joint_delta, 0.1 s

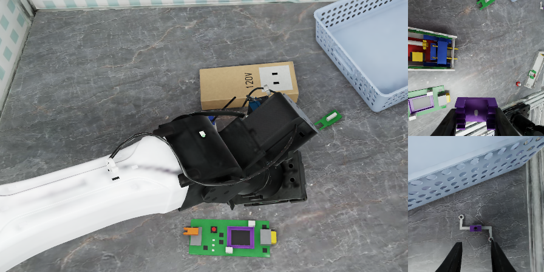R joints -25 109 64 -12 -19 -26, 426 -452 49, 59 6 -80, 9 -100 0, 34. L joints -59 97 76 -40 2 -60, 213 -57 155, 23 -44 -87, -2 -89 45, 43. Camera -1 5 713, 47 11 -88, 6 -99 -9

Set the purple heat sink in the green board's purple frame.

R500500500500500500501 L473506474453502481493
